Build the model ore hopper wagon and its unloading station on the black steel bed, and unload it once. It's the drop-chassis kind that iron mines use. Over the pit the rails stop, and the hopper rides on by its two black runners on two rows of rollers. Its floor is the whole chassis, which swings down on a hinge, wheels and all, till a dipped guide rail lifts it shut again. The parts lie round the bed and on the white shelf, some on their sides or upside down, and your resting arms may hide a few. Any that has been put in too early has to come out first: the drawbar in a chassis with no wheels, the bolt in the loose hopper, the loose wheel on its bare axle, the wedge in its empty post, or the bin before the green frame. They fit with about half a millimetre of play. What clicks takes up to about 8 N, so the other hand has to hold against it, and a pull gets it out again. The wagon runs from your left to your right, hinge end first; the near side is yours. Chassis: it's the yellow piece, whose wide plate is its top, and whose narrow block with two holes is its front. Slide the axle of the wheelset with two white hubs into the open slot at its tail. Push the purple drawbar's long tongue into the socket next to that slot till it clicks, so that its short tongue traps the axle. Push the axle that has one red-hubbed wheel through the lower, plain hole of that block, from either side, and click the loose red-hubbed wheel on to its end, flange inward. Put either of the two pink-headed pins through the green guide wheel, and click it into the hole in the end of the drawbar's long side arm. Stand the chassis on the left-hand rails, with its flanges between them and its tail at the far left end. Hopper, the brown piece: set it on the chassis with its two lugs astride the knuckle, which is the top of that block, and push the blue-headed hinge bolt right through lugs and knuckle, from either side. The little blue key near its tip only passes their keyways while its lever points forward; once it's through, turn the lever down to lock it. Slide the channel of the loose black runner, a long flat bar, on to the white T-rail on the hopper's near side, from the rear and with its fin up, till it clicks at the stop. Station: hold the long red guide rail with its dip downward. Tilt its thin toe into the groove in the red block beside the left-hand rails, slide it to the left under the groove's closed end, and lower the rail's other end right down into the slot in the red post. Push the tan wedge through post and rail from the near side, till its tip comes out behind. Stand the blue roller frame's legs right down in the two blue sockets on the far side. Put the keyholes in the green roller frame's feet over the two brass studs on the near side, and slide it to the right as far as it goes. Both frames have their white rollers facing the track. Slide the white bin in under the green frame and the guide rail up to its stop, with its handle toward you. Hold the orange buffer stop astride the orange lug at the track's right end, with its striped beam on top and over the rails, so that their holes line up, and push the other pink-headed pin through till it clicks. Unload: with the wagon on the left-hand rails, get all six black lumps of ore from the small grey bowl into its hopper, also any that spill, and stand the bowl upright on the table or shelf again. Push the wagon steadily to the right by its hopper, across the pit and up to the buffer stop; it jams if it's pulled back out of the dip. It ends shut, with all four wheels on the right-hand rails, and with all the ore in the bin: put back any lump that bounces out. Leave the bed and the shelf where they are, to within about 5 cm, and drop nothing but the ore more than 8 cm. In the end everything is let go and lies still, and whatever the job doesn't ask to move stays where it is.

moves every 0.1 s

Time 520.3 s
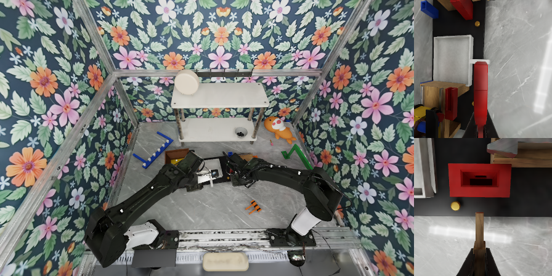C551 R547712347495597525599501516011 L500688336535588531518526405008

hold
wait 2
R495492493506501504490
R490484487511502509490
R487477482516503512490
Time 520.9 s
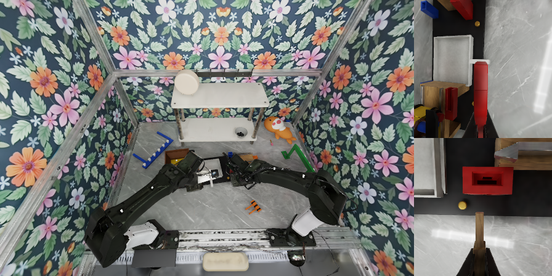C551 R545708345490595531598505517011 L500688336535588531518526405008

R486476480518505514490
R487478482519506514490
R488481484519508514490
R488480486519508515490
